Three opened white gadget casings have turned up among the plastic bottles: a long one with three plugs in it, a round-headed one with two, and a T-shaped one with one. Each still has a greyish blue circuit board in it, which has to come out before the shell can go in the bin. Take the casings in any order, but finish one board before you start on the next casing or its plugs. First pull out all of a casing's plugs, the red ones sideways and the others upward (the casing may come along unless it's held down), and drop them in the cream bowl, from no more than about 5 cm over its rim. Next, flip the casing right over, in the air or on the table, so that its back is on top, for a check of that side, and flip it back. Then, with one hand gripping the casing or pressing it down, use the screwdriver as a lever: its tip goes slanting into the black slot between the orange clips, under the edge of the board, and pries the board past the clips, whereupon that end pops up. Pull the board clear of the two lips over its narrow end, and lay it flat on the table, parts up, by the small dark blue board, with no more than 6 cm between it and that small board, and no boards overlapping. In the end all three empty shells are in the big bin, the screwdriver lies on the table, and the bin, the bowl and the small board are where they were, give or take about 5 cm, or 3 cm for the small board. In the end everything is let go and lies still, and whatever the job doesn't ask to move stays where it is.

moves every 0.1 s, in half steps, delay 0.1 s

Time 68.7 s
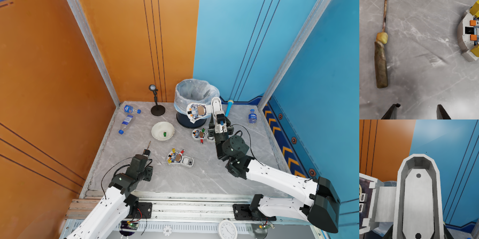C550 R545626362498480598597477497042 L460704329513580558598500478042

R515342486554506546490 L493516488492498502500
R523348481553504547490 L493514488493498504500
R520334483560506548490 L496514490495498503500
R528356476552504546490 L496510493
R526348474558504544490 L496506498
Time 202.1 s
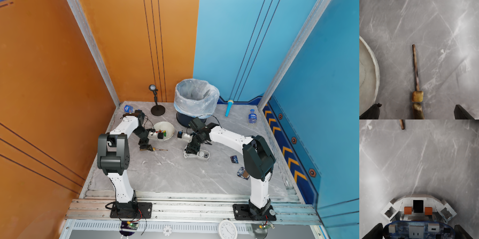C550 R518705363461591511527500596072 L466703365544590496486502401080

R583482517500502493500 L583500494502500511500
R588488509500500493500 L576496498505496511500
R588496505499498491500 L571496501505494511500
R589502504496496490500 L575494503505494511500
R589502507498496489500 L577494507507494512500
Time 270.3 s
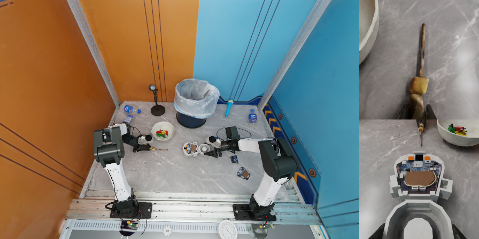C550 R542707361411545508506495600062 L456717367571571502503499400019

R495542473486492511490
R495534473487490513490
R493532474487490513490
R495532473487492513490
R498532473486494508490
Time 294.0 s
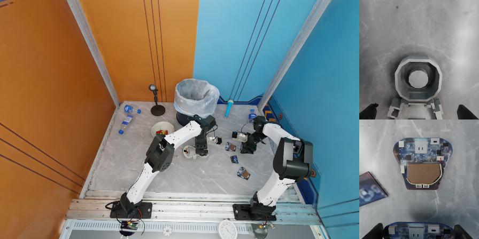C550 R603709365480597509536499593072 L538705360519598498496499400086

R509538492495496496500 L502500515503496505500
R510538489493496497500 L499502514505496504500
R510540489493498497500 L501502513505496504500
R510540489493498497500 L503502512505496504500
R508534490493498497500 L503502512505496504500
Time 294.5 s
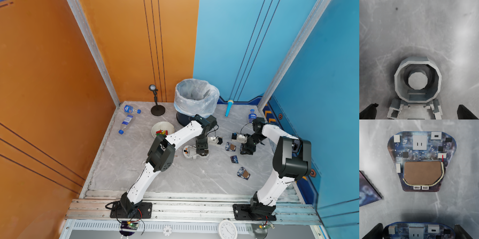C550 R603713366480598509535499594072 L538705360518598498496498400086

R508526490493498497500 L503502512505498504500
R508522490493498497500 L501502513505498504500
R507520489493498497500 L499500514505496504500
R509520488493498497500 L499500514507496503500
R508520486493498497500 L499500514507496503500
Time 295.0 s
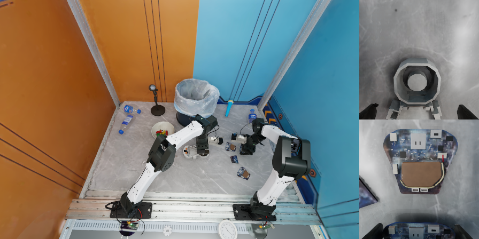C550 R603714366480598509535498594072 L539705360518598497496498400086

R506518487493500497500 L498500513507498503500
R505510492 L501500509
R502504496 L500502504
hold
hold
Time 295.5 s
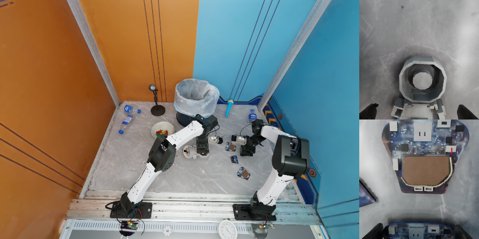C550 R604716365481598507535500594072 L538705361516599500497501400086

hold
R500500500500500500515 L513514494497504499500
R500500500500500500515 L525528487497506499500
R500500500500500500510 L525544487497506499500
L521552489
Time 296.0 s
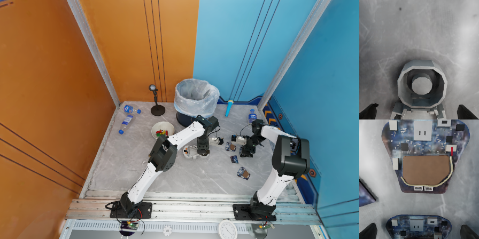C550 R604717365482598507535500594086 L540708361515599500496500400086

R500470500 L514552496
R500440500 L507558500
R500430500 L506550501
R500412507 L503534501
R500402504 L503516501
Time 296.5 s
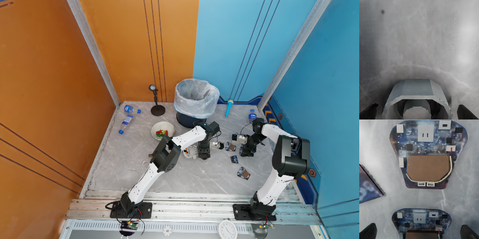C550 R604713364481598505535502594086 L542717360515599499495500400086

R501406502 L502508499
R500414500 L501506497
R499434494 L498506497
R499446494 L498506497
R500458496 L498504497
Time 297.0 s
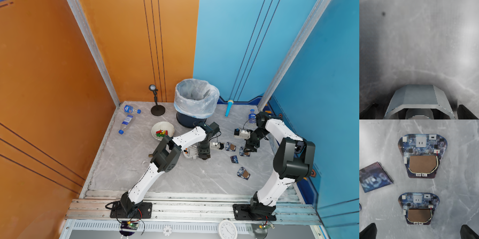C550 R604702365481598505535502594086 L543718360516599500495501400086

R500462500
R500466504506500499500 L501500497499500498460
R501466506509500499500 L501500497499500498460
R501466509509500499500 L498500497497500499460
R500472507509500499500 L497500495498502501460
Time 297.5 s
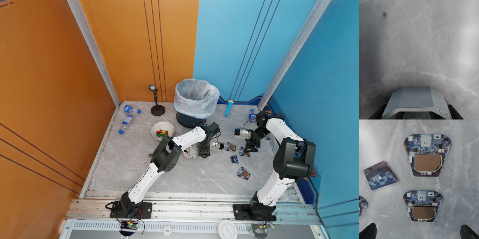C550 R604700364481598504535503594086 L543718360516599500495501400062

R500482504 L497500495498502501460
R500494500 L497500495498502501460
L497500495
L497500495
L497500495
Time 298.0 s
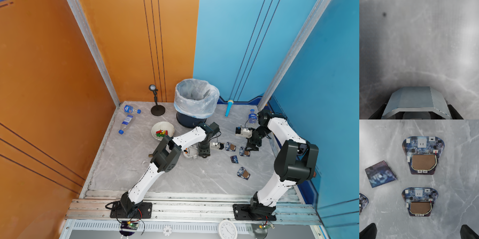C550 R604696365482598507535500594086 L543718360516599500495501400062

L497500495
L497470495
L497440495499500498490
L497412499504496491490
L501386509511492479490
L503362517517490471490
L506370517517490471490
L502370534521488469490
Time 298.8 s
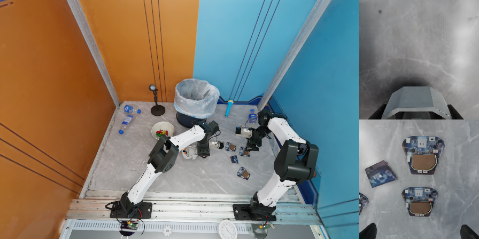C550 R604696365482598507535500594086 L541710357519598499496499400062

L494380544521486466490
L485388544520486467490
L484378550522484463490
L490366556527484460490
L491360555528486457490
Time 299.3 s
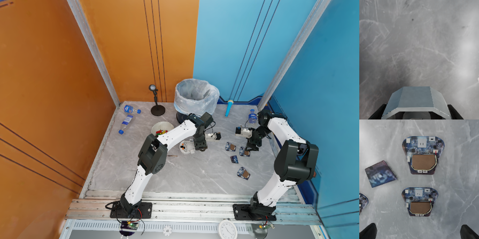C550 R604696365482598507535500594086 L537696362532595507505505400062

L499380545525490464490
L498382543525490464490
L495380545525488464490
L490370548525486461490
L492378545526488465490
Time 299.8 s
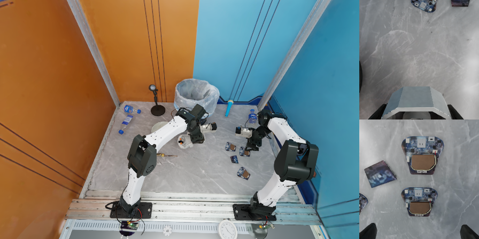C550 R604696365482598507535500594086 L533683368545588516514511402062

L492370545527488464490
L492368545528490462490
L487362548529488459490
L489376544527490464490
L489368544529490463490
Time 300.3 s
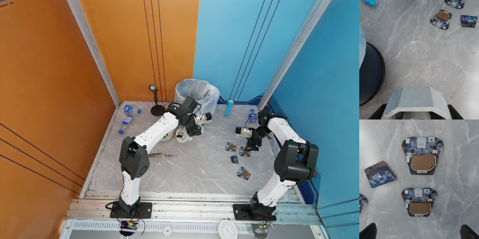C550 R604696365481598507535500594086 L529671374555580525523514404062

L491360543530490461490
L486348546531488460490
L491362539530490465490
L497374530531494470490
L498362532533494466490
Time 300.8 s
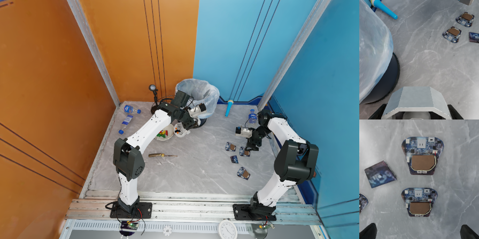C550 R604696365481598507535500594086 L525662379562572533532515407062

L491344539537490461490
L490350537535490465490
L485336540538488463490
L493354528536494466490
L497364523533496470490
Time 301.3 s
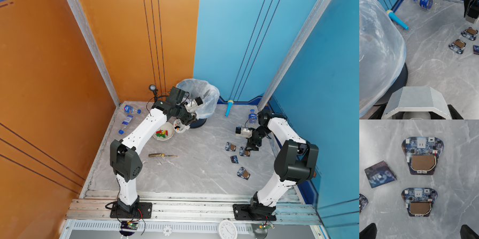C550 R604696365481598507535500594086 L522654384566564539539515409062

L489348528537494468490
L491358524536494471490
L485336533539490464490
L488350526538492470490
L483332529542490465490
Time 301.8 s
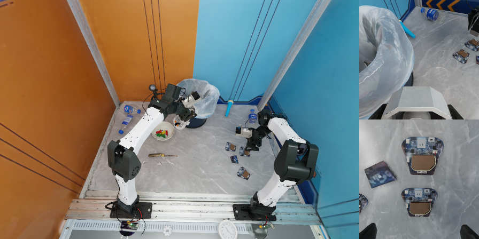C550 R604696365481598507535500594086 L520648387569558543544514411062

L488344522539494469490
L491354515539496471490
L494362509536498475490
L486344516541494470490
L486348516539494471490
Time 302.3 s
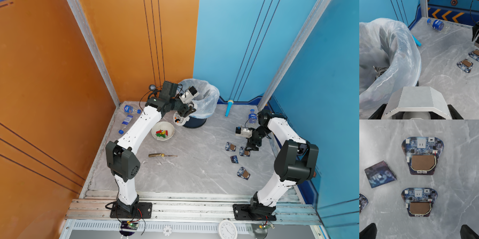C550 R604696365481598507535500594086 L519643390571552547548513413062

L487352513540494473490
L483336518542492469490
L486346511540494473490
L485352509539496476490
L479338515541492470490
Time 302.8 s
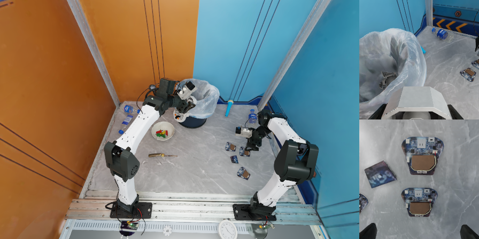C550 R604696365481598507535500594086 L518637393572546552552513416062

L483350510540494473490
L485354509540494473490
L481344519542492469490
L483350515541492470490
L485356509541494475490
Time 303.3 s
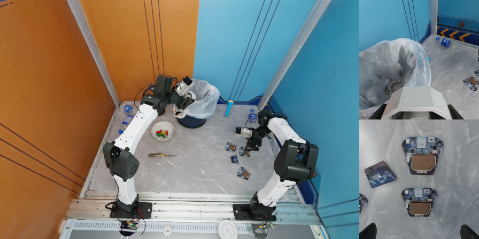C550 R604696365481598507535500594086 L516631396573539556556512418062

L481344519542492469490
L485354514540492473490
L480344521542490469490
L482344539545486463490
L484342559548482456490
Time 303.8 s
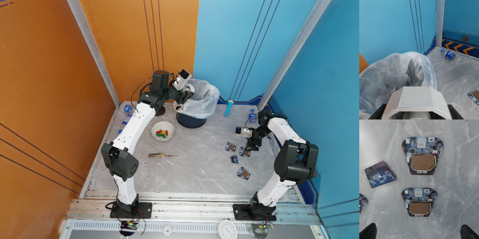C550 R604696365481598507535500594086 L514622399574529561561511421062

L486360551544484461490
L485380537539486471490
L493388546538484467490
L499384567545478458490
L501386570546478460490
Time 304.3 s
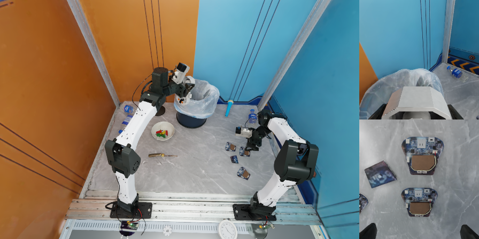C550 R604696365481598507535500594086 L515616408573514567567507426062

L509400572545478458490
L511400568547478457490
L519394566552478454490
L512384539549482461490
L510392536545482463490
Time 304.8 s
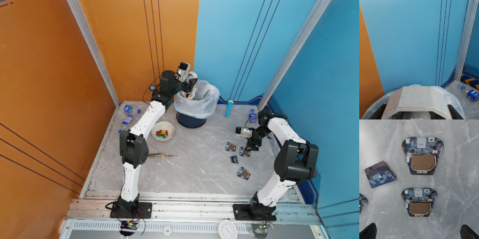C550 R604696365481598507535500594086 L520622425566500575575501434062

L506394536544480464490
L507394542545480463490
L507430534533482473490
L502462522519486486490
L494462509514488492490
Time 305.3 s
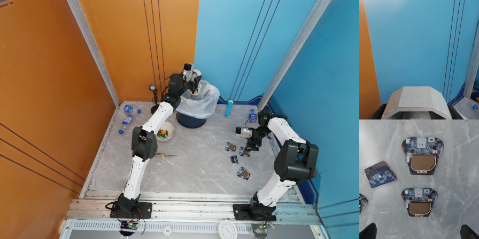C550 R604696365481598507535500594086 L526626436560490579579498439062

L492466502510490496490
L492474502506492501490
L495484503502492503490
L497476502507494503490
L498474504508494502490
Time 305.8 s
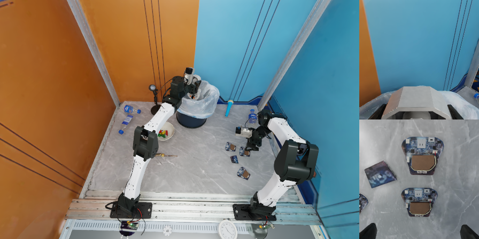C550 R604696365481598507535500594086 L527636438559501580580496441062

L499468506511494503490
L498460504513494502490
L499452503516494499490
L499442503518494498490
L499436503520494497490
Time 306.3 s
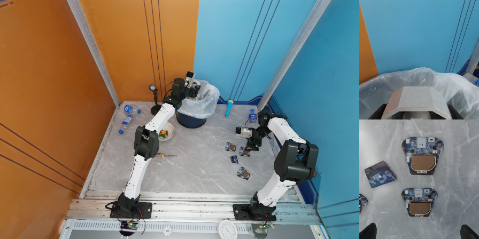C550 R604696365481598507535500594086 L527645439559513580581495441062

L498436504520494497490
L498438504518494496490
L499436506521494496490
L499432506523494495490
L499424506525494494490
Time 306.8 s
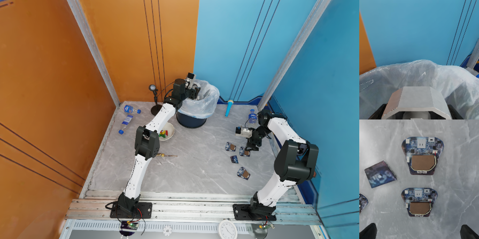C550 R604696365481598507535500594086 L528649439558518579581495441062

L498418504525494492490
L498414504525494492490
L498414504527494490490
L498412504527494490490
L498420504525496492490
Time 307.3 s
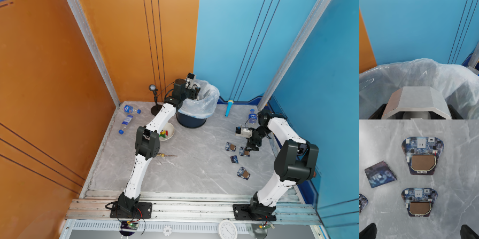C550 R604696365481598507535500594086 L528649439557518580582496442062

L498432504522498494490
L498454504516498495490
L499482503508500498490
hold
L501510502
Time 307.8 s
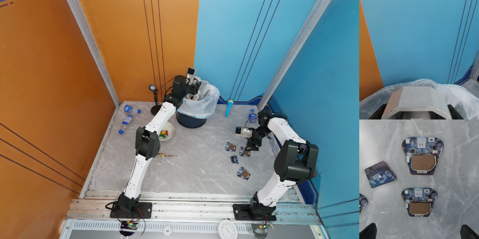C550 R604696365481598507535500594086 L527638439557507582582499443062

L501512502
L501510502
L498508501
L498504501
hold
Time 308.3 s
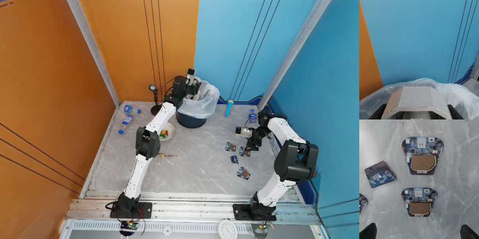C550 R604696365481598507535500594086 L528639440557507582582499443062

hold
L499502498500500500532
L499502498500500500532
L499502498500500500527
L499508498
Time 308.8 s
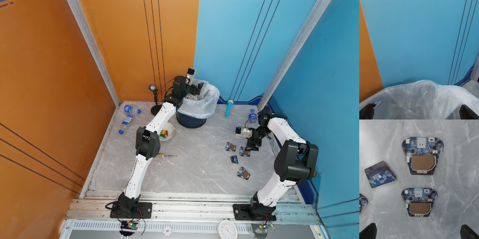C550 R604696365481598507535500594086 L528638440557506582582499443092

L499512498
L499508498
L485476467
L467442436
L456428412
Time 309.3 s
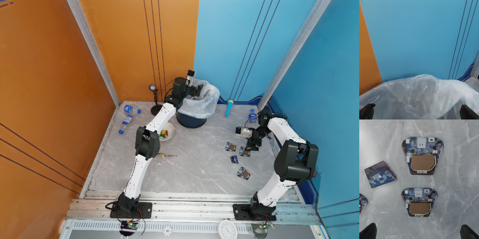C550 R604696365481598507535500594086 L527644439557511582582498443092

L449392402513500494500
L456388412518500491500
L457414418516500492500
L461448425510500494500
L462472430505500497500
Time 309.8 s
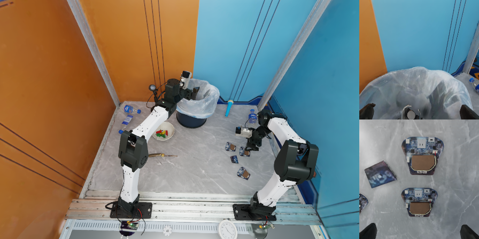C550 R604696365481598507535500594086 L519633421557510582582499443092

L471472450505500497500
L473464456509500495500
L475462459509500495500
L475468459507500496500
L476464465507500496500
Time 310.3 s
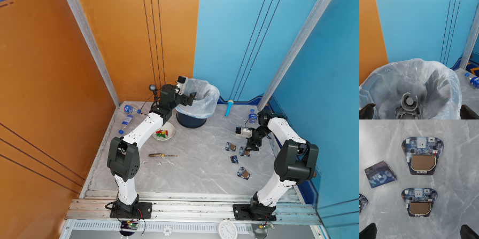C550 R604696365481598507535500594086 L514634411557511582582499443092

L479464470507500496500
L482470474505500497500
L482476478
L483478480
L483478480
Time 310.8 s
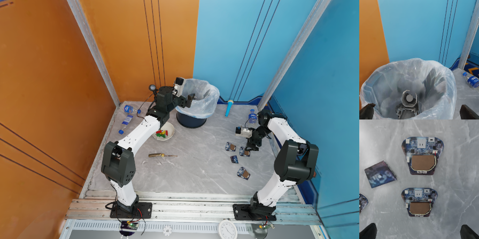C550 R604696365481598507535500594086 L512632407557510582582499443092

L483478480
L487478482
L488478488
L491480494
L491482494
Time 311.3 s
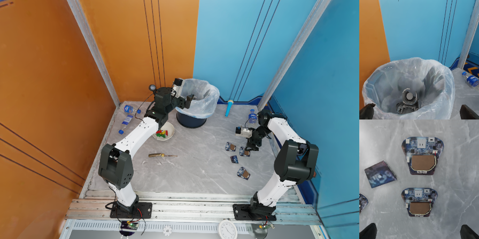C550 R604696365481598507535500594086 L511631404557509582582499443092

L491482494
L492482495
L492482495
L495486496
L498492497
hold
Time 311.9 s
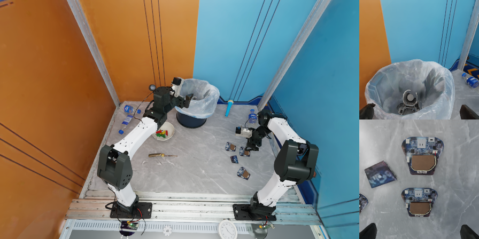C550 R604696365481598507535500594086 L509629404557508582582499443092

hold
hold
hold
hold
hold
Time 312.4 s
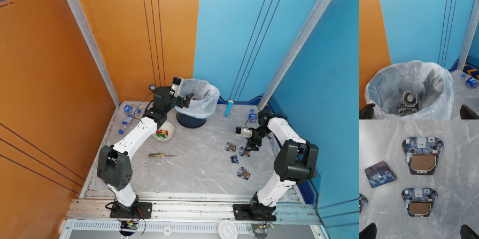C550 R604696365481598507535500594086 L509628404557507582582499443092

hold
hold
hold
hold
hold
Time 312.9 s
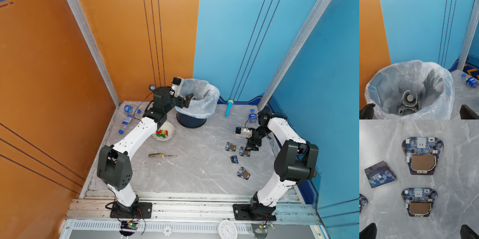C550 R604696365481598507535500594086 L509629404557508582582499443092

hold
hold
hold
hold
hold
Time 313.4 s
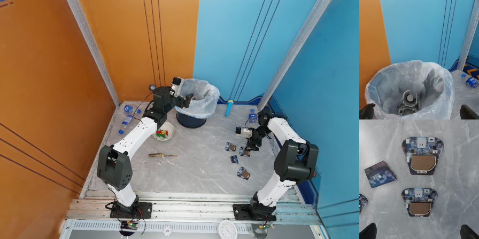C550 R604696365481598507535500594086 L509629404557508582582499443092

done
